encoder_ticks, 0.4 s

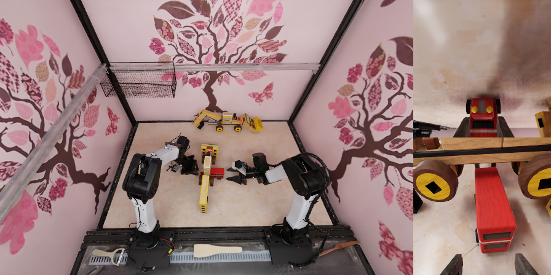R joints 16 109 36 30 -59 -39, 297 -70 47, 13 93 -35, 99 -14 0, 47. L joints -18 110 71 -44 31 -103, 319 110 46, -6 -51 -86, 99 -12 0, 23. Camera -123 63 887, 63 -1 -77, -2 -100 0
2233,3289,2456,2390,1380,1609,47,1847,3296,2850,1553,2397,870,23

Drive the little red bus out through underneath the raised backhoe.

2236,3314,2502,2377,1366,1595,62,1847,3296,2850,1553,2397,870,57
